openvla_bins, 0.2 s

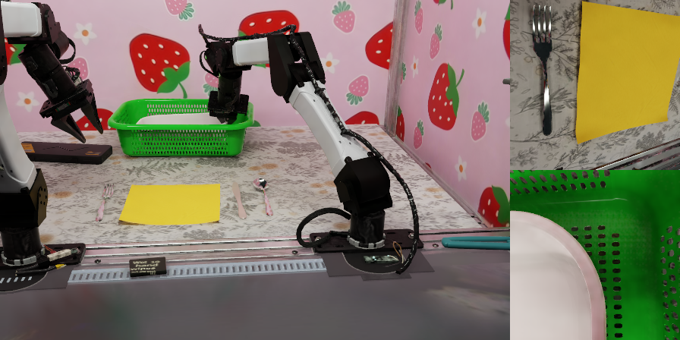R -76 -124 1512, -8 61 79, 99 12 2, 6. L -331 -77 1123, 42 77 48, 89 -44 -8, 38. Camera 514, 0 -93 -37

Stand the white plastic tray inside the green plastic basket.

128 139 132 125 128 127 0 128 128 128 128 128 128 103
